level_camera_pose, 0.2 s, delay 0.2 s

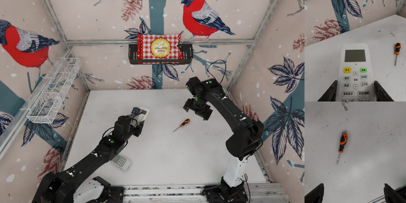R 243 682 478, 8 99 12, 83 0 -56, 92. L -74 692 448, 37 43 82, 89 9 -45, 55. Camera 884, 0 77 64, 100 0 0
R561670370508599512583500444092 L482673362537543582589509455055

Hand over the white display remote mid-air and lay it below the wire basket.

R563671371510599513583499444093 L452680365514551585598504482014
